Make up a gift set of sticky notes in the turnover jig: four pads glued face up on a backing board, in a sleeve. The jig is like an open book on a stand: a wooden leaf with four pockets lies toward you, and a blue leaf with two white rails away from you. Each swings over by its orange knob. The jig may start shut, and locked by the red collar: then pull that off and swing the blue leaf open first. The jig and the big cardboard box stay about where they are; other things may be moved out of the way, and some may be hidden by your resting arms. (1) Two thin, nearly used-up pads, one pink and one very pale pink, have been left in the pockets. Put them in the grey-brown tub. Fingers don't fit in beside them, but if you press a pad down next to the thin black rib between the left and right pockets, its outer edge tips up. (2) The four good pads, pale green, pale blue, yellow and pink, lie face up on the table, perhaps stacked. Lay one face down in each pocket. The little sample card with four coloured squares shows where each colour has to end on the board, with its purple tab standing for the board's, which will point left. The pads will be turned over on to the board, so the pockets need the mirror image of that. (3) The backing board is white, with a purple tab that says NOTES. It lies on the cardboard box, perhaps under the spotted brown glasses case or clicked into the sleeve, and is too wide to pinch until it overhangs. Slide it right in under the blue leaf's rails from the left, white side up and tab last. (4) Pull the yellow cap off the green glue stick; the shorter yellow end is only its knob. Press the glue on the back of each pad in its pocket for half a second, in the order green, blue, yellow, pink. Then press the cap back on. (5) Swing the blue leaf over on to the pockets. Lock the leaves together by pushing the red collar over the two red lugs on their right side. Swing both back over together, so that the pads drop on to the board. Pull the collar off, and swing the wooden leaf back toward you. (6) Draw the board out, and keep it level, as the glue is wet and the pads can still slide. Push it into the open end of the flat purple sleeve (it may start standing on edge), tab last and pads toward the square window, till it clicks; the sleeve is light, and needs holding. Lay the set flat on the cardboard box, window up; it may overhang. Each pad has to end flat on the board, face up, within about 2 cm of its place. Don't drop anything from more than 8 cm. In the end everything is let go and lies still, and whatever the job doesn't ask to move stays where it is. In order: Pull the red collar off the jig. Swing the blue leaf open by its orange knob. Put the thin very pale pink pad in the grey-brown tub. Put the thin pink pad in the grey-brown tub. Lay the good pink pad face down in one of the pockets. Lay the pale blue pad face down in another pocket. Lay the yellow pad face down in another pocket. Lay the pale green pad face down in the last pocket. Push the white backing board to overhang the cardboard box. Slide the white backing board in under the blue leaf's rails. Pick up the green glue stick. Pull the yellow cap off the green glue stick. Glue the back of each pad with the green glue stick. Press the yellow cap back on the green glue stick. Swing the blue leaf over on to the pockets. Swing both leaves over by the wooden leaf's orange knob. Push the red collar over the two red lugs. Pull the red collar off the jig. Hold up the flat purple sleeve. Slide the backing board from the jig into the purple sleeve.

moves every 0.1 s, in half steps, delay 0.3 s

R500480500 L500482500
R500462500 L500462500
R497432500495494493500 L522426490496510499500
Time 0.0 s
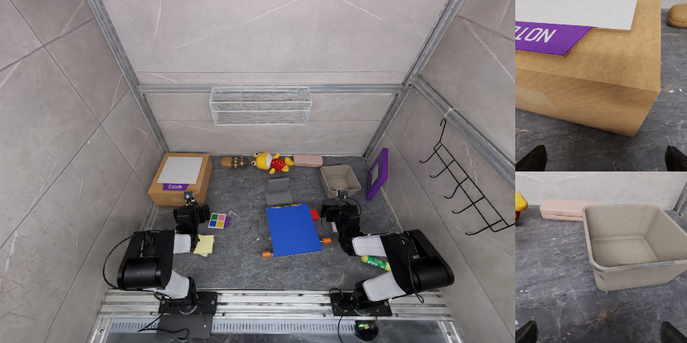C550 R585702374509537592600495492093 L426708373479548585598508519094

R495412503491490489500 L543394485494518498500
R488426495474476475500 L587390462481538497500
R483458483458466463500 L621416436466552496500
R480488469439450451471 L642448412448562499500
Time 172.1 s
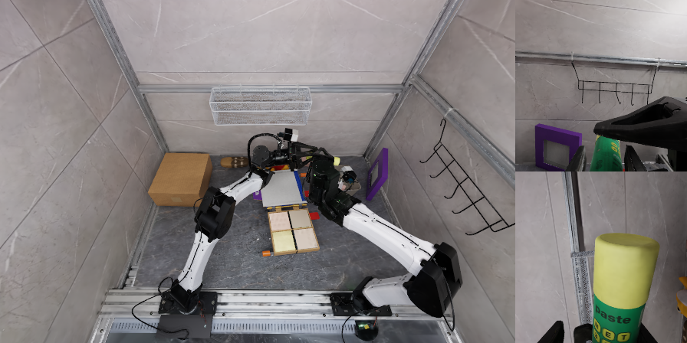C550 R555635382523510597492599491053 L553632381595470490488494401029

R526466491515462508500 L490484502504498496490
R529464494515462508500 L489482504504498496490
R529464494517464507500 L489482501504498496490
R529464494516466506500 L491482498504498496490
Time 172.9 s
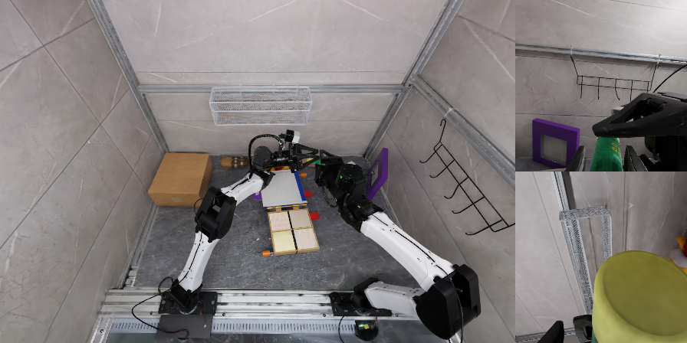C550 R556637382481510598491599489053 L554634381595471490487492401029

R523466489517466505500 L494488500
R521466489517464505500 L494490500
R522468490517464505500 L494490500
R524468494517464505500 L496492502
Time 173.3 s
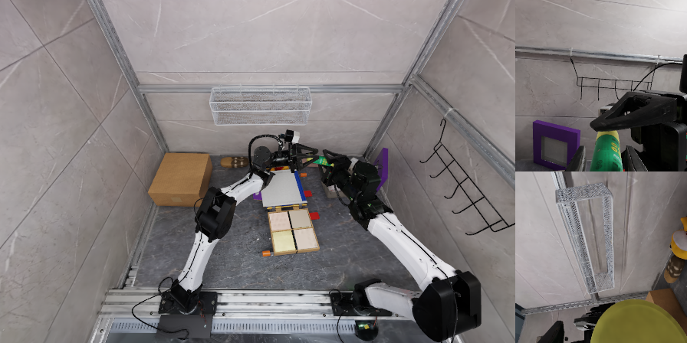C550 R558637382462507592491599488053 L553634380595471490487494401029

R524470494517462505500 L497494500
R524470494517460505500 L497494500
R522468493516458503500 L499494499
R519466490516456503500 L500492497
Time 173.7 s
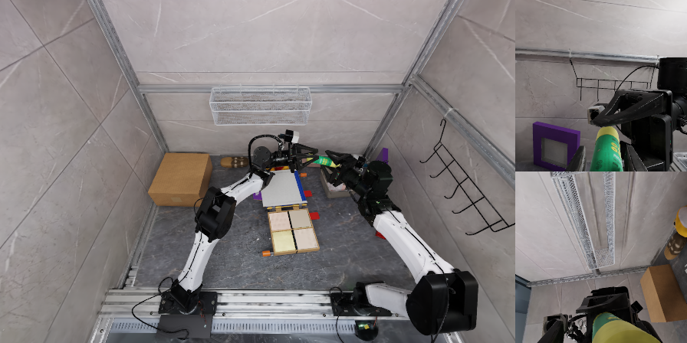C550 R560637381443504582491599489053 L553633380595470489487495401029

R518464489516454503500 L501490496
R516466488514460505500 L501494496
R513470488513468503500 L503498497
R511472491509480502500 L504500498
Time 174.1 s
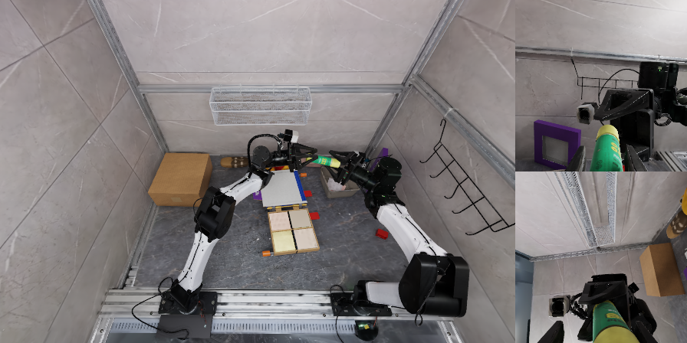C550 R563637381426500567491599490053 L552633381595471490488494401029

R511472494507492501500
R513474498506500502500
R516474503506504502500
R516476506506506502500
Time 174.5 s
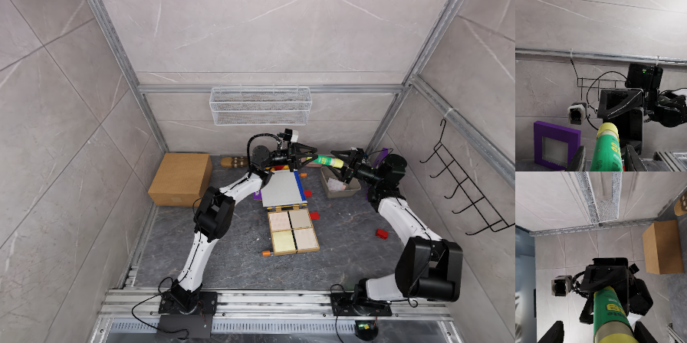C550 R564637379415497553491599492053 L552632381595471490487494401029

R516478506504506501500 L503504503
R515480508504508501500 L503504503
R512480508504508501500 L501504501
R510484506504506501460 L500508503
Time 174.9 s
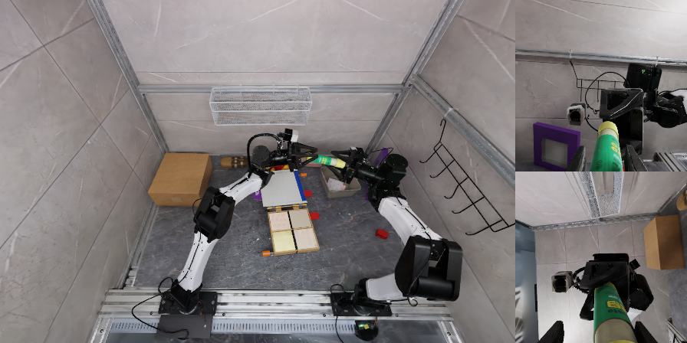C550 R564636378414496551491599492053 L552632380595471489487494401029

R509486508504506501460 L500508503
R509484505506506500464 L502520504498504506490
R507488507506508500470 L503528505495504509490
R507488507506508500470 L503526505496504507490
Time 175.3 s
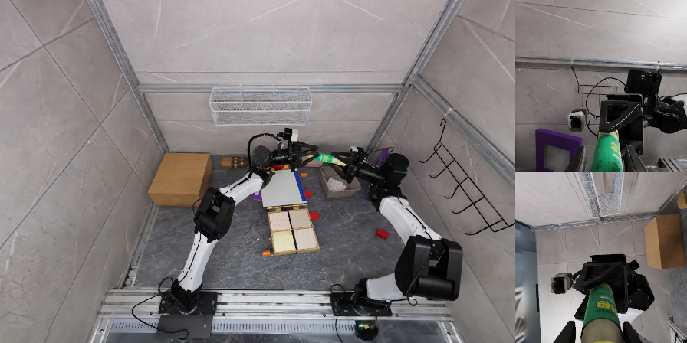C550 R564635378414496550490599491033 L552629380594467491489496401029

R507488507506508500470 L502526504496504507490
R507488507506508500490 L502524504496504507490
R507488507506506500490 L502524504496504507490
R507490507506506500490 L502524504498504506490
R507490507506506500490 L502524504496504504490
R507490507506506500490 L502522504496504504490
R506490505506506500490 L502522504496504504490
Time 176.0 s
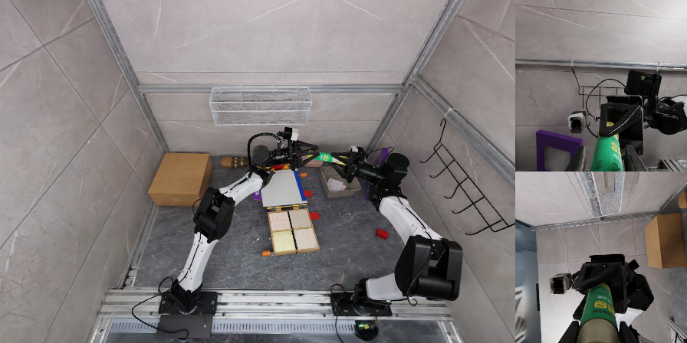C550 R564635378414496550490599491030 L552628380594467491489497401029

R506490505506506500490 L502524504496504504490
R506490505506506500490 L502524504496504504490
R506492505504506498490 L502524504496504504490
R506492505504506498490 L502524504496504504490
R506492505503506500490 L502524504496504504490
R506494505503506500490 L502526504495504506490
R506494505503506500490 L502526504495504506490
R506494505503506500490 L502526504495504506490
R506494505503506500490 L502526504495504506490
R506494505503506500490 L502526504495504506490
R506494505503506500490 L502526504495504506490
R506494505503506500490 L502526504495504506490
R506494505 L502526504495504506490
R506494505 L502526504495504506490
R510494504 L497526503495504506490
R516494503 L493526505495504506490
R527496503 L482524505495504506490
R537498501 L469524508495504506490
R540498500 L466524508495504506490
R543498500 L466524508495504506490
R544498502501506501490 L467524511493506507490
R544498502501508501490 L468526512493506507490
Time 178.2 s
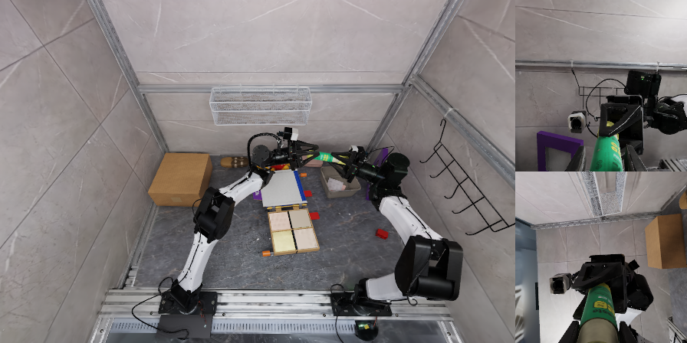C550 R564635378414495550490599492030 L552628380594467491489498401029

R543496503501508501490 L470524513493504507490
R543498506501508501490 L468526515493504507490
R543498506501508501490 L468526515493504507490
R543498506501510501490 L468526515493504507490
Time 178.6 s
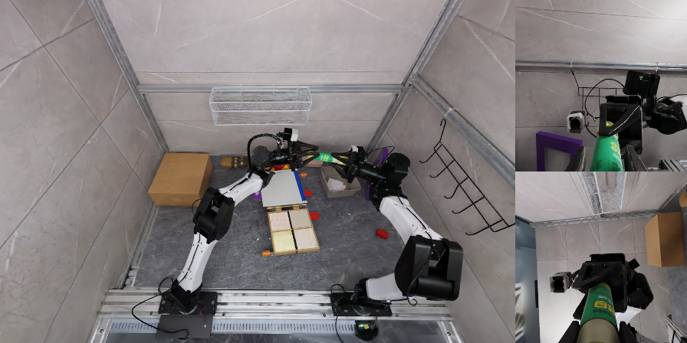C550 R564634378413495549491599493030 L552628379594467491489498401029

R543498506501510501490 L468526515493504507490
R543498506501510501490 L468526515493504507490
R543498506501510501490 L468526515493504507490
R543498506501510501490 L468526515493504507490
R543498506501510501490 L468526515492504509490
R543498506501510501490 L470526516492504509490
R543498506501510501490 L470524516493504507490
R500500500500500500490 L500500500500500500490
hold
hold
L496500502
R504502501
L496500502
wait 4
L496500502
R503502500500500500524
R503502500500500500524 L496500502
R503502500500500500521 L496500502
R476520484490486499500 L499494499
R473528476487480499500 L500492497
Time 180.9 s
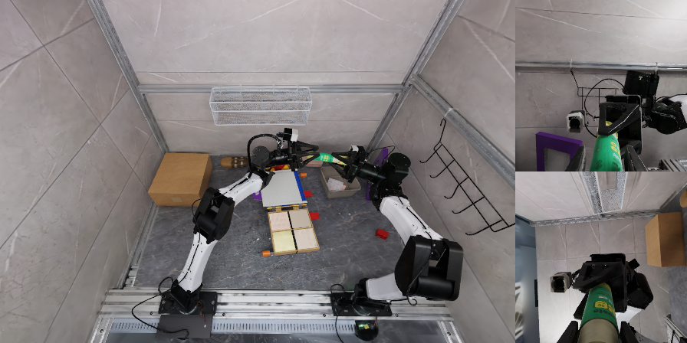C550 R566633379414494551491599496042 L552629379594468490489497401029

R482528476487480499500 L500492497
R483528477487480499500 L501494499
R483528477487480499500 L501492499
R483528477487480499500 L500492500
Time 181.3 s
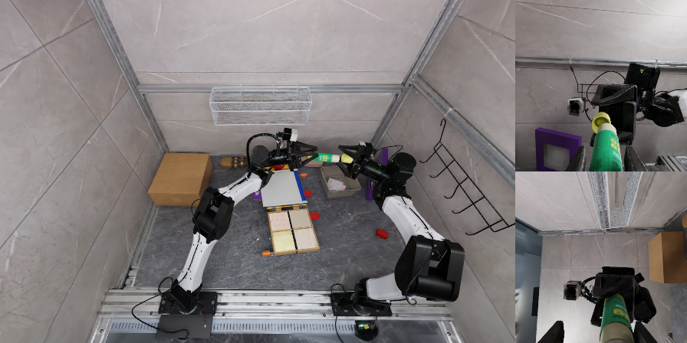C550 R569631380418492556491600500053 L552629379594469490488497401029

R483526477487480499500 L500492500
R483526477487480499500 L500492500
R482526478487480499500 L500494500
R482526478487482499460 L500494500
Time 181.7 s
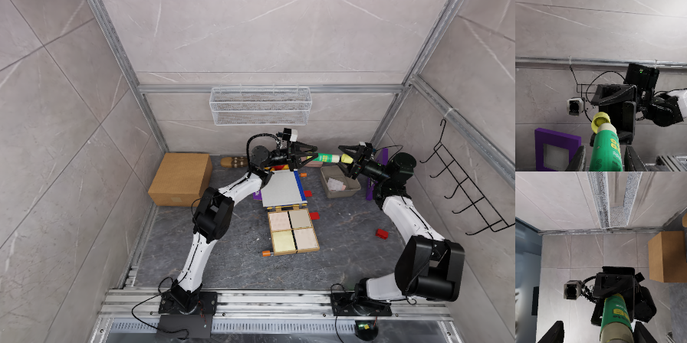C550 R569631380418493556491600500053 L552629379594468490488497401029

R482526481489482501460 L500492500
R485520484492486501464 L502498504
R485516487494488500473 L502506507
R487514488494488500473 L502504507
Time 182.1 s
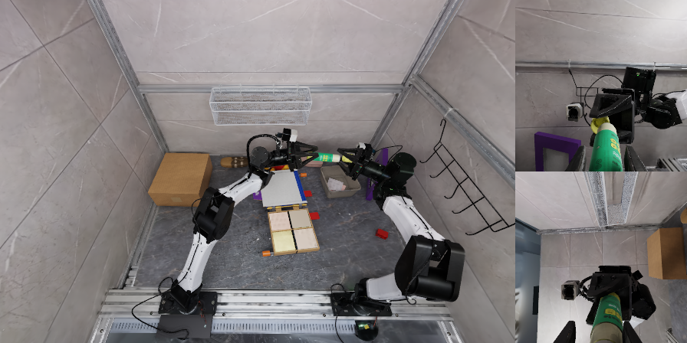C550 R569632380417494555491600497031 L551628378594466489488499401029

R490512491497492500473 L502502507
R494508495497494500490 L500500506
R496506499 L499498504
L499496504
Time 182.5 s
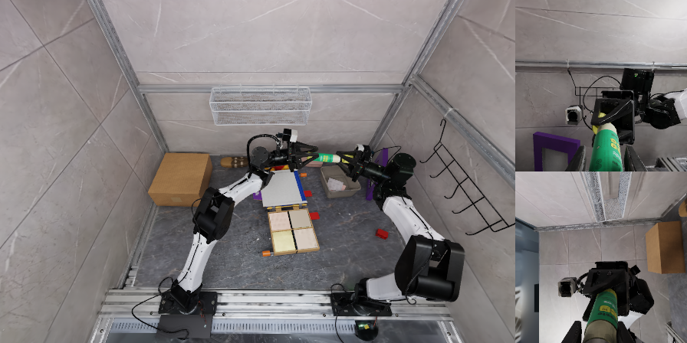C550 R568633378415495552491599495027 L552628378594467489488499401029

L497496503
L497494503
L499494501
L499494501
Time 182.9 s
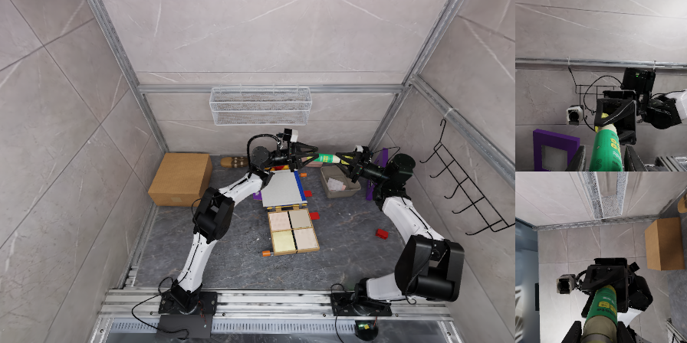C550 R568634378414495551490599493027 L552629378594468489488497401029

L499494501
L499494501
L499494501
L499494501
R503498500 L493494502
R507498498 L489494504
R520500496 L476494503
R529502494 L463492505
R529502494 L449480503494496500490
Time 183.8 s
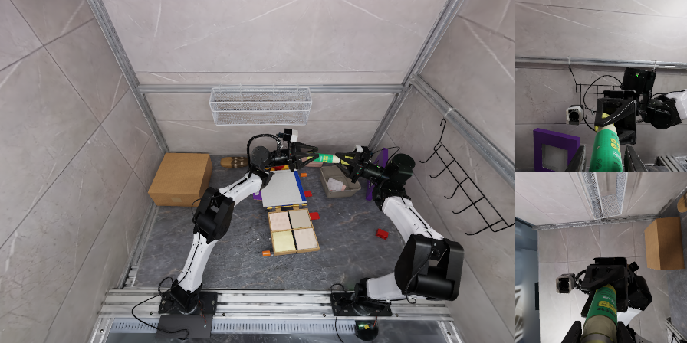C550 R568635378414495551491599494027 L552629379594468489488497401029

R532500497 L435466501490492502490
R533496502500508500490 L440434487474482514490
R533498511501512501490 L454406470463472523490
R523500513497514503490 L479400436457466539490
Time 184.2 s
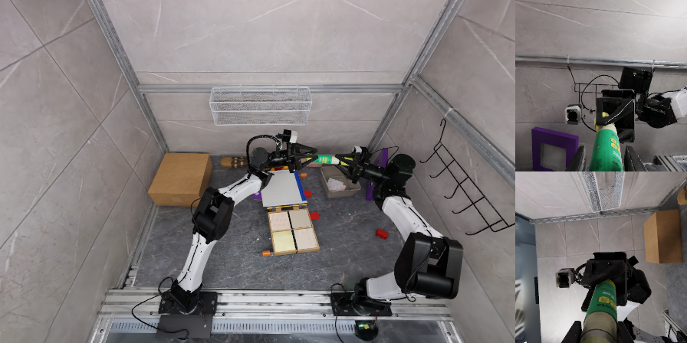C550 R568635376411496545491599493027 L550630378594469490488495401029

R519500514497514503490 L497404409458464554490
R521504516495514503490 L507470407459468573490
R521504516495514503490 L507534423459468589490
R518504516495514503490 L501618442461472604490
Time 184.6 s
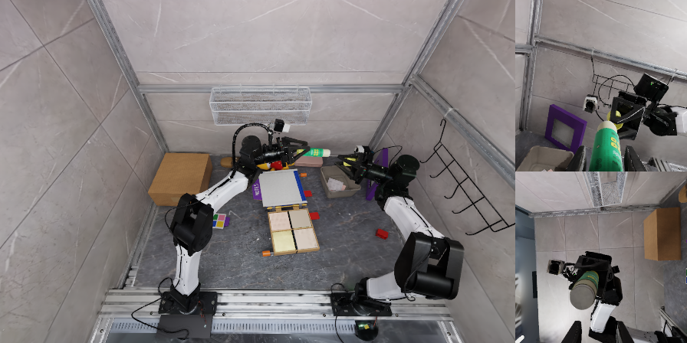C550 R569634375410495544493600496027 L543623380598480509504476403029

R515504513495510503490 L497676444463478614490
R509504508496506502490 L493716448470488618490
R504502504 L492734445476498618490
L488730441483506610490
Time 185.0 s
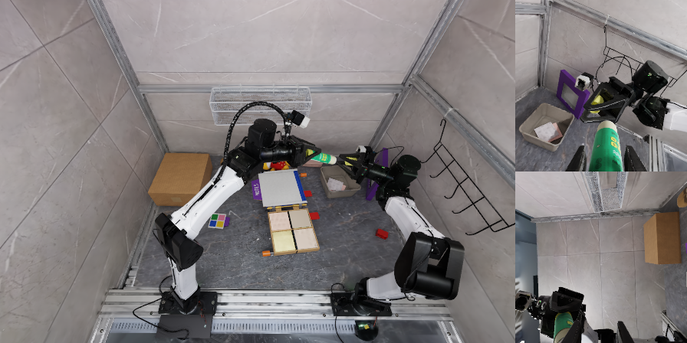C550 R571634376412495547492600495027 L545615365594522526532468411029

L482704442492514600490
L480664450498516581490
R497498497 L485628460501518565490
R497498497 L493576475502514540490
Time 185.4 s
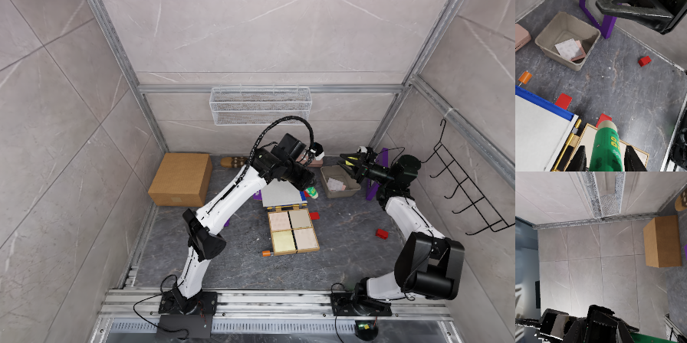C550 R572635377413495550491599493027 L545650358564574521549483415029

L500536484504510520490
R497498497 L508504491504506504490
L515488492504504496490
L517486493502502491490
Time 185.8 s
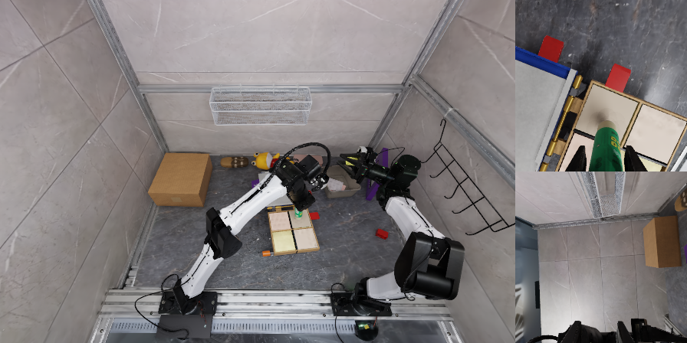C550 R572635377413496550491599493027 L542672352533593515545499411029

L521484494501502490490
L522484493499502489490
L524484491501502487490
L519490493501500490490
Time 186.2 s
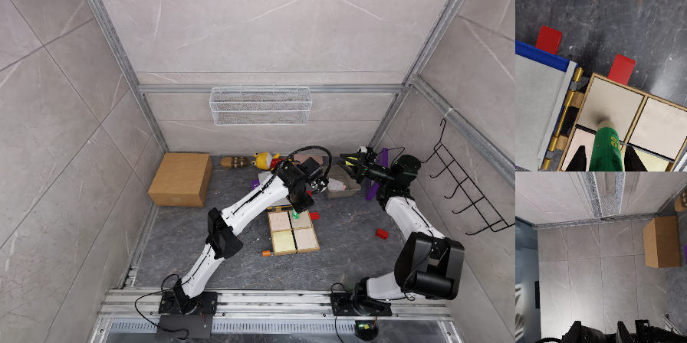C550 R572635377413496550491599493027 L541674351529594515543501410029

L517492496499500492490
L512488495499500492490
L510486495499500492490
L505486497
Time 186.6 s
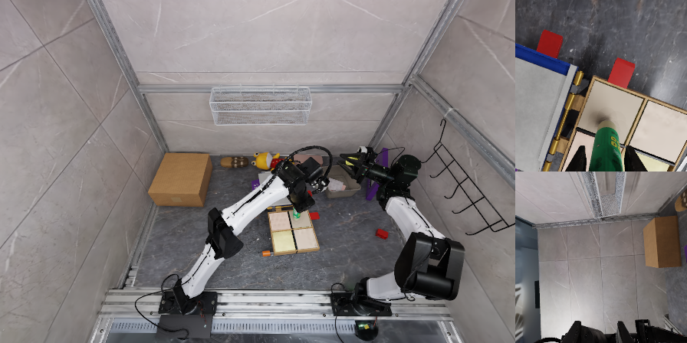C550 R572635377413495550491599493027 L542674352530594516543502410029

L501490496
L497490495
L496488496
L497488497
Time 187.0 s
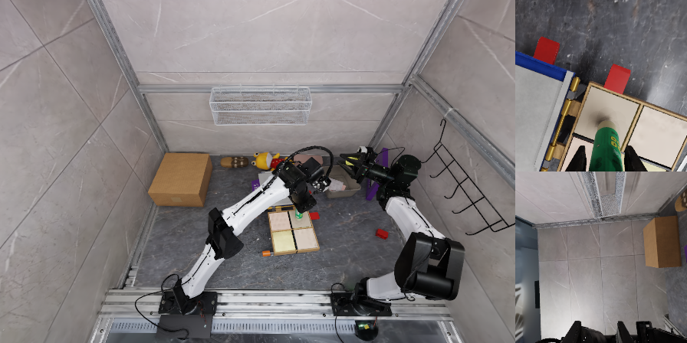C550 R572635377413495550491599493027 L543674351533593516543500410029

L499492499
hold
hold
hold
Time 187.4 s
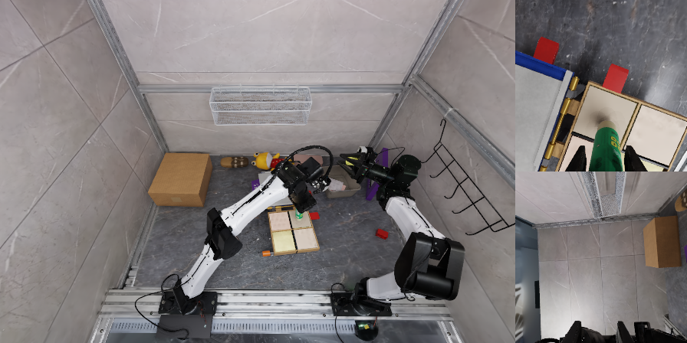C550 R572635377413495550491599493027 L543673351534593516543500410029

L501498501
L504498504
L512498508
L518510510499502504490
L518540510496502510490
L510574504490502518490
L497590497487500523490
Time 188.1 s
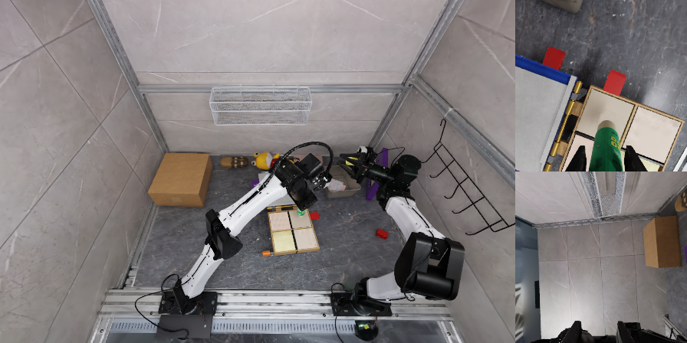C550 R572635377413495550491599493027 L544666352539590519543501410029

L497578500490500518490
L500568503495500512490
L503536508
L500500500500500500490
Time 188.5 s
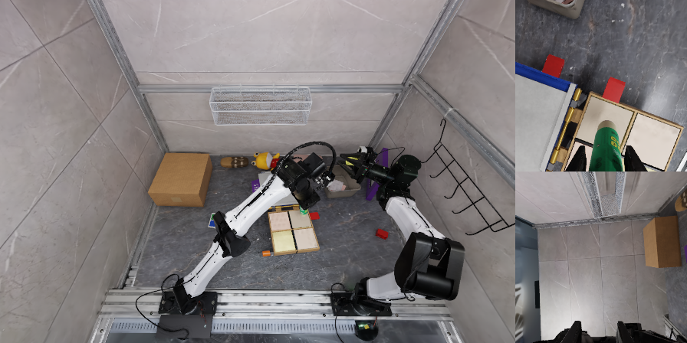C550 R572635377413495550491599493027 L546670352536592517542500409029

L500500500
hold
L500524500496500507490
L499556499491500513490
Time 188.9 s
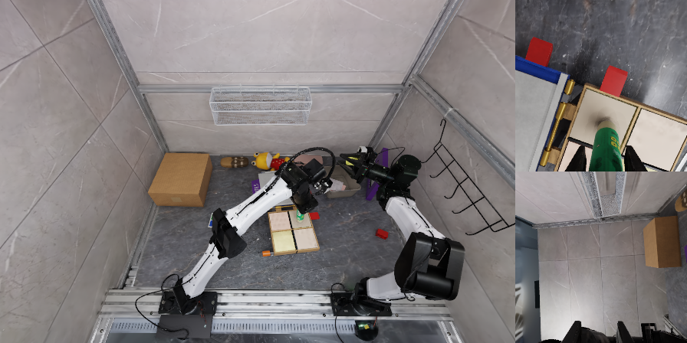C550 R572635377413495550491599493027 L545673351533593515542499409029

L499562501490500515490
L502562504491500513490
L505556507492500512490
L506558508492500512490
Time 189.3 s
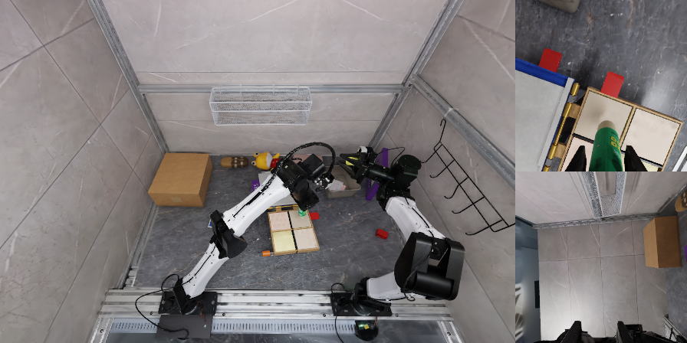C550 R572635377413495550491599493027 L545668351537591517542500409029

L505560510494500513490
L503558508492500512490
L502552507494500510490
L500550506494500510490
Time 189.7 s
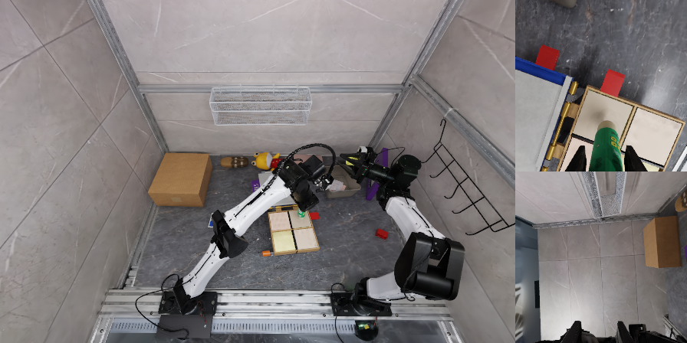C550 R572635377413495550491599493027 L545670351535592516542500409029

L502550504494500510490
L502542507495500509490
L503538508496500507490
L505536507496500507490
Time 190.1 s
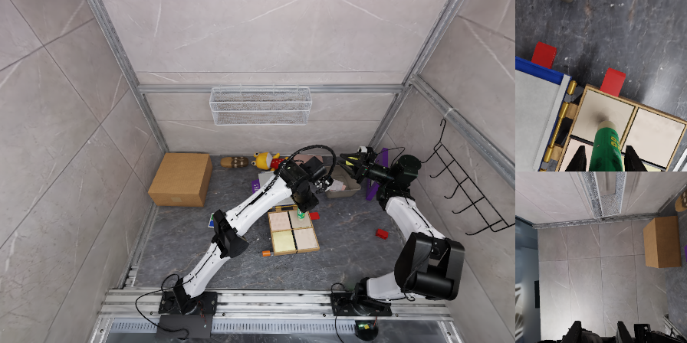C550 R572635377413495550491599493027 L545672351533593515542499409029

L504530504498500506490
L503518503
L500512503
L500512503
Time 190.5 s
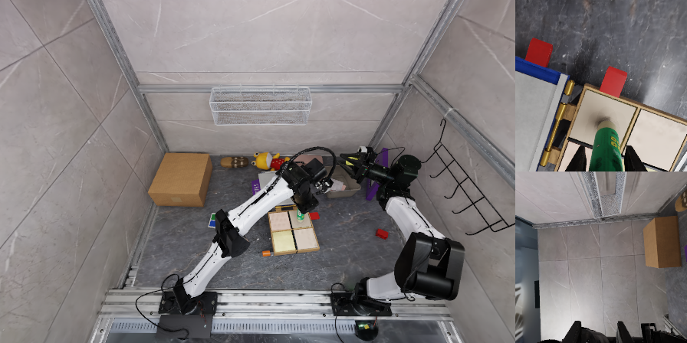C550 R572635377413495550491599493027 L545675351531594514542499409029

L500510503
L499512501
L500510503
L499510501
L499510501
L500510500
L500510500
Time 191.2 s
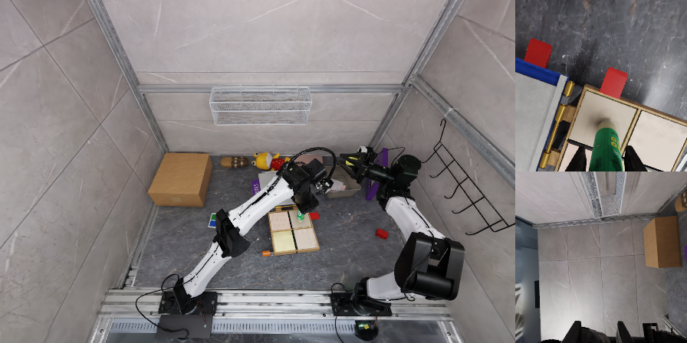C550 R572635377413495550491599493027 L546676351531594514542499409029

L499510501
L500512503
L500512503
L500516503
L500520503499500504490
L500520503
L500520503
L500520503
L501520501
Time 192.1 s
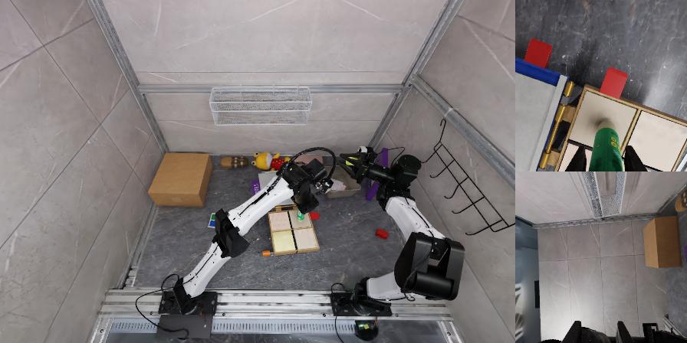C550 R572635377413495550491599493027 L546676351532594514542499409029

L500520503
L500520503
L500520503
L500520503
L500520503
L500520503
L500520503
L500520503
L500520503
L500520503
L499520504
L499520504
L500522503498500506490
L500526503498500506490
L502528504496500507490
L502530504496500507490
L500530503496500507490
L501530501498500506490
L501530501498500506490
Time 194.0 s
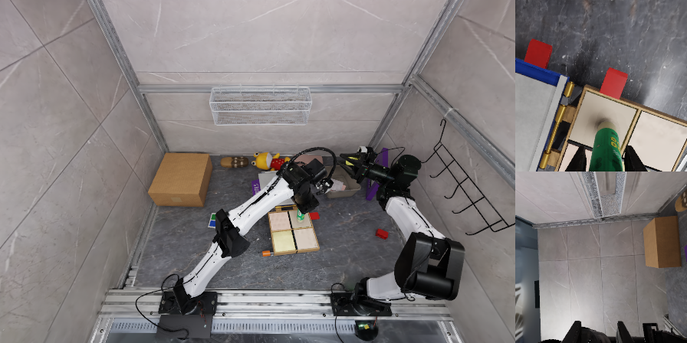C550 R572635377413495550491599493027 L546676351532594514542499409029

L500530503498500506490
L502530504496500507490
L500530503496500507490
L500530503496500507490
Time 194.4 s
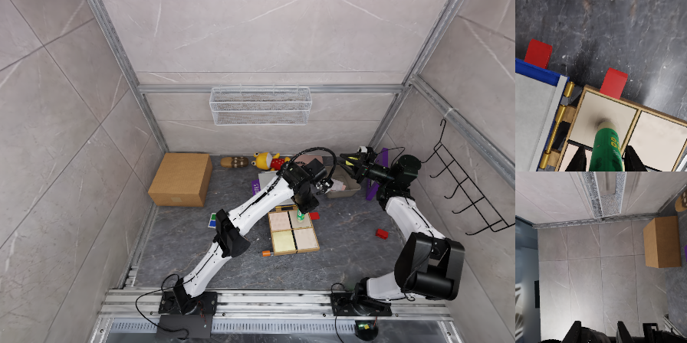C550 R572635377413495550491599493027 L546676351532594514542499409029

L500530503498500506490
L501530501498500506490
L501530501498500506490
L500530503496500507490
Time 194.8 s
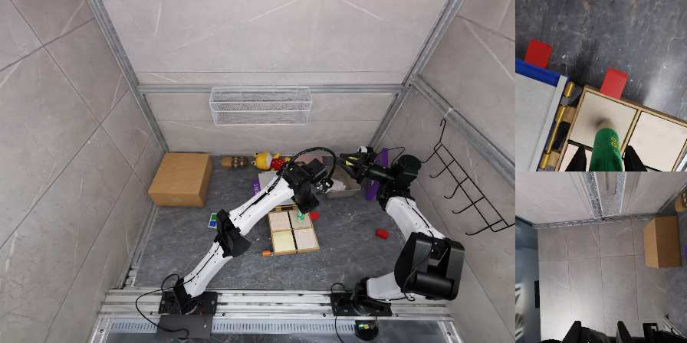C550 R572635377413495550491599493027 L546676351531594514542499409029

L500530503496500507490
L500530503496500507490
L500530503496500507490
L500530503496500507490
